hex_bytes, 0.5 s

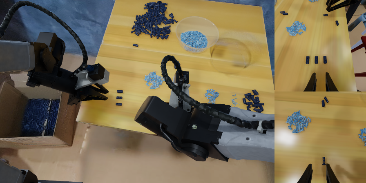R 100 511 201, 6 77 63, 100 -1 -9, 26. L -102 512 244, 78 62 -5, -5 -1 -100, 19. Camera 557, -1 90 44, 100 1 0

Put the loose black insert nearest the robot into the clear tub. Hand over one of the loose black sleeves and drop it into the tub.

7A385E89580F8007F1BB080A81987F80C8A87E5CE3
